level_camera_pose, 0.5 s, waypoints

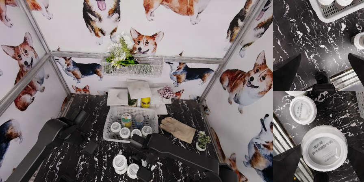R 85 731 193, -1 100 0, 46 0 89, 71. L -233 650 263, 11 97 22, 88 1 -48, 82. Camera 893, 2 72 69, 100 -3 0
R521683298499600500546500589071 L442663316511597522588501452082

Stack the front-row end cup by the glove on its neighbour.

R502683294498600500548501588066
